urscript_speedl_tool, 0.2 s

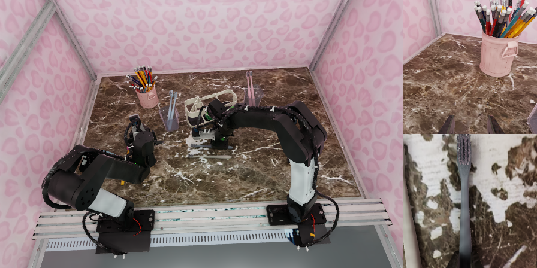R 34 832 465, -28 96 4, 8 -1 100, 10. L -265 740 501, -34 23 91, 94 1 35, 31. Camera 847, -2 85 53, 100 2 0

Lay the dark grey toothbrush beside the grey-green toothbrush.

speedl(in_tool([0.003, 0.000, 0.001, 0.01, 0.01, 0.02]), a=5) # right
rq_move(255) # right
speedl(in_tool([0.000, 0.000, 0.000, 0.00, 0.00, 0.00]), a=5) # left
rq_move(172) # left
